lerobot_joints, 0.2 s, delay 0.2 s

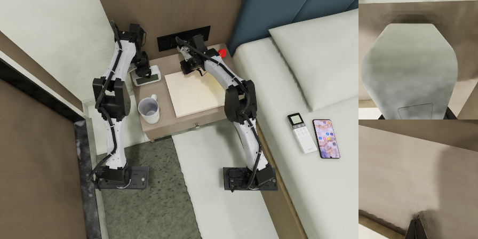R joints 24 151 131 -40 -15 -5, 548 21 20, 34 45 -83, 58 -79 -19, 0. L joints -6 141 130 -75 10 -111, 492 194 64, 7 -17 -98, 97 26 3, 47. Camera -28 37 881, 33 0 -95, 1 -100 0
{"right_j1.pos": 24.2, "right_j2.pos": 150.9, "right_j3.pos": 130.7, "right_j4.pos": -39.6, "right_j5.pos": -15.3, "right_j6.pos": -4.9, "right_grip.pos": 0, "left_j1.pos": -5.8, "left_j2.pos": 140.8, "left_j3.pos": 130.4, "left_j4.pos": -74.8, "left_j5.pos": 9.9, "left_j6.pos": -111.3, "left_grip.pos": 52}

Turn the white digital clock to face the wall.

{"right_j1.pos": 25.6, "right_j2.pos": 144.7, "right_j3.pos": 117.2, "right_j4.pos": -42.3, "right_j5.pos": -15.7, "right_j6.pos": -0.7, "right_grip.pos": 0, "left_j1.pos": -6.7, "left_j2.pos": 136.0, "left_j3.pos": 125.2, "left_j4.pos": -77.4, "left_j5.pos": 8.3, "left_j6.pos": -98.3, "left_grip.pos": 2}
